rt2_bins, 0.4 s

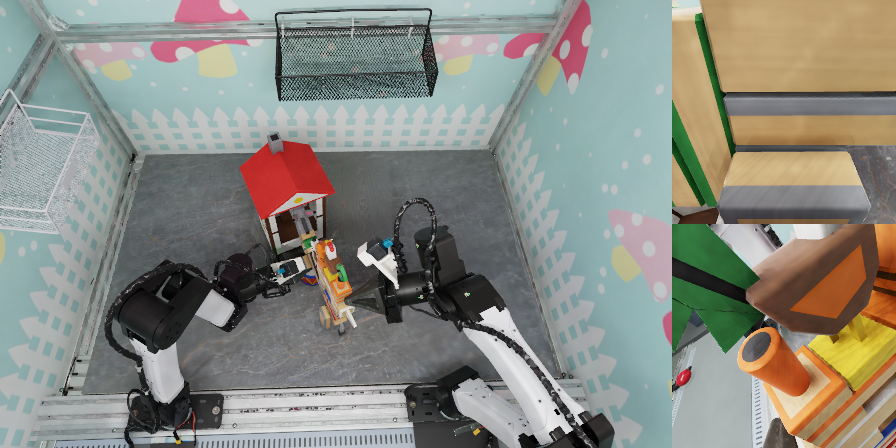R 154 -76 268, -5 94 -33, 85 -13 -51, 0. L 319 13 93, 44 -89 -14, -84 -36 -41, 30. Camera -105 -27 986, 51 -3 -86, -3 -100 2

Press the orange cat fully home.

0 129 103 125 128 128 128 255 128 128 128 128 128 128 255
